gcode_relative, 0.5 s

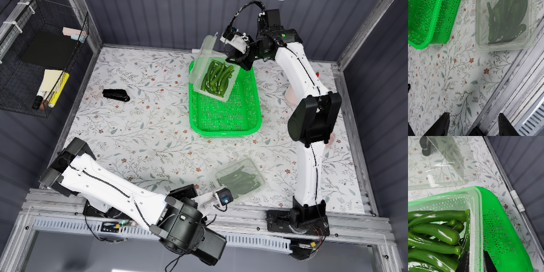R 515 -43 212, 32 69 -64, 94 -28 17, 12. L 13 40 183, 61 -12 -78, -74 -44 -51, 49. Camera -158 12 854, 48 2 -88, 8 -100 2

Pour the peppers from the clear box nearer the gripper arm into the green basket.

T1 G91 G1 X33.0 Y-29.0 Z-1.7 A-1.0 B-6.0 C1.0 S0.0
T2 G91 G1 X0.2 Y-0.1 Z0.6 A-0.2 B-0.1 C0.1 S50.2
